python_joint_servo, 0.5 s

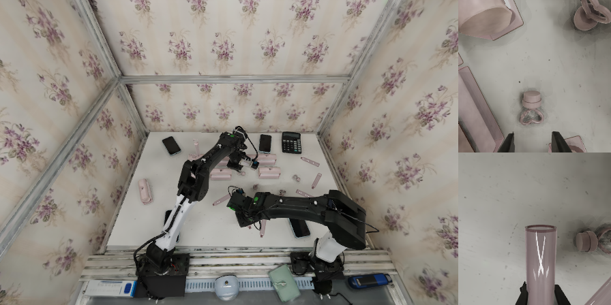R joints 63 97 58 -42 10 43, 168 -32 53, 23 8 -97, 34 -94 1, 20. L joints -34 147 137 -70 13 82, 427 -23 61, 3 -29 -96, -89 43 -16, 32. Camera -133 56 875, 63 -2 -77, -2 -100 1
right.servo_j([1.094, 1.686, 1.016, -0.735, 0.171, 0.750])
right.gripper.move(0.020)
left.servo_j([-0.585, 2.558, 2.396, -1.223, 0.234, 1.434])
left.gripper.move(0.032)

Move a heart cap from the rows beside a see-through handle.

right.servo_j([1.099, 1.705, 1.005, -0.696, 0.169, 0.747])
right.gripper.move(0.014)
left.servo_j([-0.598, 2.567, 2.408, -1.226, 0.207, 1.424])
